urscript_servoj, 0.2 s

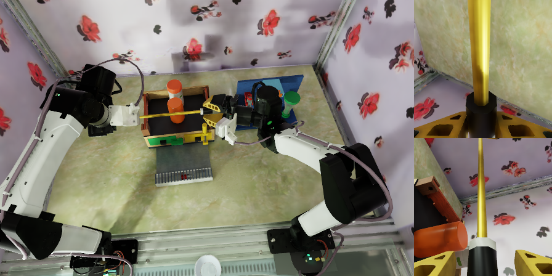R joints 20 88 48 33 -53 -81, 342 -39 247, 29 95 -7, 26 -1 96, 40. L joints -19 83 89 -71 -19 72, 326 259 253, 49 20 -85, -86 -3 -50, 18. Camera -117 -19 841, 52 -2 -85, -7 -100 -2
servoj([0.3527, 1.5311, 0.8424, 0.5807, -0.9203, -1.4080]) # right
rq_move(144) # right
servoj([-0.3292, 1.4436, 1.5579, -1.2316, -0.3403, 1.2558]) # left
rq_move(206) # left

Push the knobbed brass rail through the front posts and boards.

servoj([0.3504, 1.5285, 0.8399, 0.5798, -0.9224, -1.4085]) # right
rq_move(214) # right
servoj([-0.3259, 1.4472, 1.5629, -1.2367, -0.3348, 1.2540]) # left
rq_move(255) # left
